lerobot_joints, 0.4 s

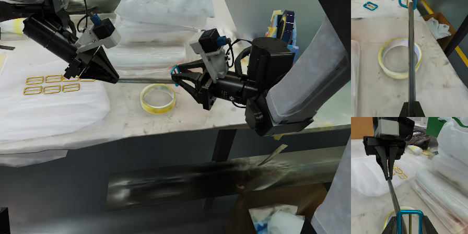R joints 11 108 33 63 -51 -16, 368 -31 116, 47 87 -13, 88 -46 11, 28. L joints 3 131 102 -77 51 110, 392 119 79, -14 -78 -61, -99 17 2, 7. Camera -74 -12 484, 66 -2 -75, 0 -100 3
{"right_j1.pos": 10.5, "right_j2.pos": 107.5, "right_j3.pos": 32.5, "right_j4.pos": 63.1, "right_j5.pos": -50.6, "right_j6.pos": -16.0, "right_grip.pos": 30, "left_j1.pos": 2.6, "left_j2.pos": 131.4, "left_j3.pos": 101.7, "left_j4.pos": -76.7, "left_j5.pos": 50.5, "left_j6.pos": 109.7, "left_grip.pos": 8}

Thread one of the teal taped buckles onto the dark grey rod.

{"right_j1.pos": 8.0, "right_j2.pos": 112.0, "right_j3.pos": 43.1, "right_j4.pos": 46.6, "right_j5.pos": -64.7, "right_j6.pos": -22.3, "right_grip.pos": 0, "left_j1.pos": 2.7, "left_j2.pos": 131.5, "left_j3.pos": 101.7, "left_j4.pos": -76.9, "left_j5.pos": 50.9, "left_j6.pos": 110.1, "left_grip.pos": 0}
